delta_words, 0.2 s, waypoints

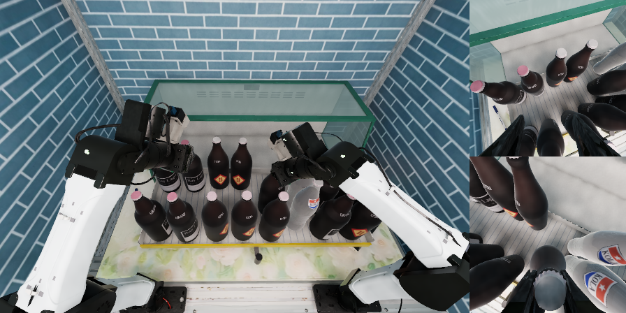R 143 506 371, -26 82 51, 88 -2 48, 29. L -140 415 360, 23 72 66, 94 0 -33, 60. Camera 798, 1 76 65, 100 -1 0

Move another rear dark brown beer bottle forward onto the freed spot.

R right 12 down 31 near 18 tipnear 5 tipright 3 close 29 L tipaway 0 close 1
